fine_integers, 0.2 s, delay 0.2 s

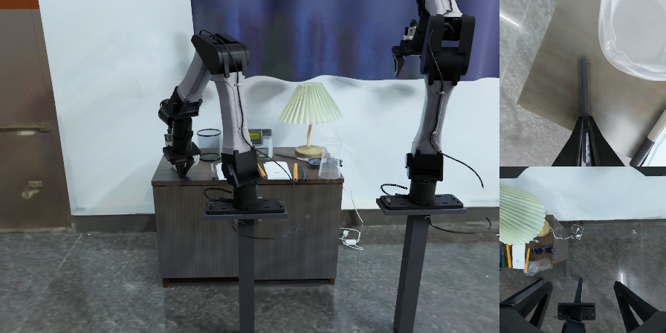R 274 -279 493, 47 0 -88, -2 -100 -1, 92. L 273 422 187, 25 10 -96, 47 -88 3, 8. Camera -1026 257 691, 94 -4 -35, -4 -100 -1
27394,-27850,49281,-30445,335,-7542,9200,27285,42166,18738,-29865,-7517,-4172,844

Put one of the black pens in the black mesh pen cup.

27392,-27848,49284,-30444,334,-7543,9200,27518,42990,18690,-29428,-7748,-4414,3327
